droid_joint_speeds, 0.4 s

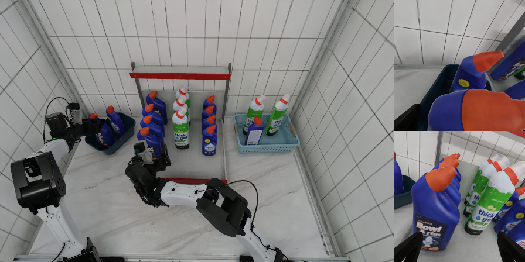R joints 69 128 90 22 64 -3, 388 120 184, 99 -3 -12, 1 -96 29, 91. L joints 22 117 83 7 38 1, 558 418 172, 88 -31 -37, -21 -94 27, 86. Camera -116 -57 900, 65 1 -76, 1 -100 0

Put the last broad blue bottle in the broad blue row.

[-0.16, -0.40, -0.55, 0.05, -0.10, 0.16, 0.00, 0.00, 0.00, 0.00, 0.00, 0.00, 0.00, 0.08]
